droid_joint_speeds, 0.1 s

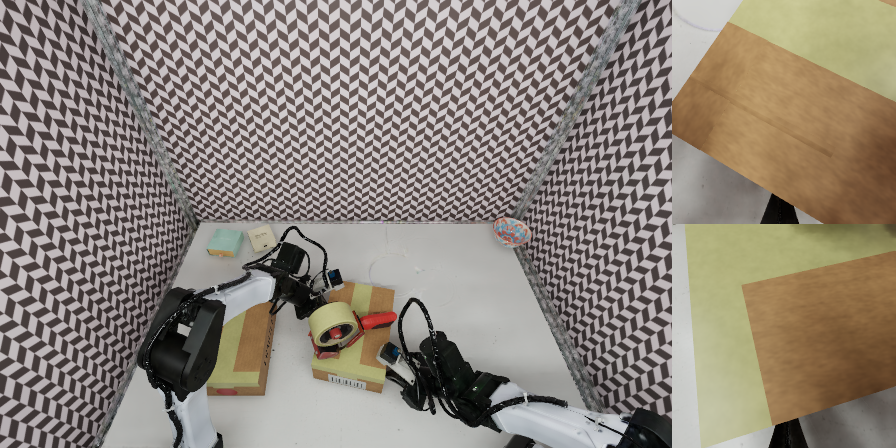R joints 40 67 19 3 -16 -17, 189 -82 53, 33 64 -69, 89 -45 0, 0. L joints -21 108 69 -27 27 47, 369 83 65, 18 -57 -80, -96 -29 -1, 0. Camera -91 28 856, 70 3 -72, 2 -100 -1

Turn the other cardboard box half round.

[0.70, 0.30, 0.10, 0.31, 0.73, 0.57, 1.00, -0.08, 0.38, 0.64, -0.47, -0.03, 0.30, 0.99]
